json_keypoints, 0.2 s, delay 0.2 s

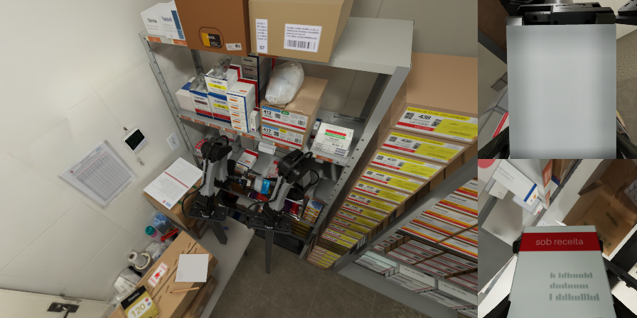R 178 -109 92, 30 92 -25, -80 10 -59, 73. L 209 -70 62, 1 -99 -17, -79 10 -61, 92. Camera -394 -204 1078, 58 21 -78, 21 -97 -11
{"right": {"points": [141.4, -219.2, 121.4, 215.1, -113.7, 119.2, 140.7, -104.0, 64.0]}, "left": {"points": [207.5, 48.0, 82.5, 164.5, -64.8, 28.0, 252.8, -75.7, 96.1]}}

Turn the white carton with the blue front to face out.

{"right": {"points": [141.7, -219.5, 121.4, 213.8, -113.6, 118.2, 142.4, -104.7, 64.6]}, "left": {"points": [202.2, 63.3, 78.4, 154.3, -48.0, 24.5, 245.1, -61.6, 90.3]}}
